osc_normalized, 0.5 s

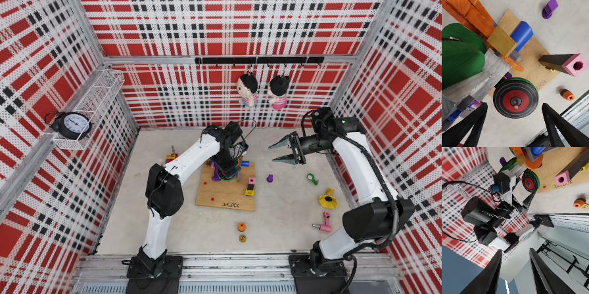R 285 -131 348, 4 89 -46, -62 -34 -71, 45. L 345 27 170, 11 -16 -98, -82 -57 0, 89. Camera -126 56 880, 64 0 -77, -1 -100 0

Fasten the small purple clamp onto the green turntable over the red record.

[0.101, -0.092, -0.301, -0.151, -0.419, 0.381, 0.02, 0.006, 0.000, 0.025, -0.010, -0.006, -0.005, -0.88]
